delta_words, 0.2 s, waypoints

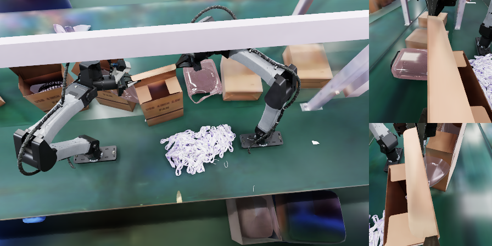R -35 738 563, -84 53 -14, -16 1 99, 0. L -199 769 516, 90 31 30, 31 2 -95, 2. Camera 1048, -1 92 39, 100 1 0

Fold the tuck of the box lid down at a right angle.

R right 15 down 2 away 2 L close 2
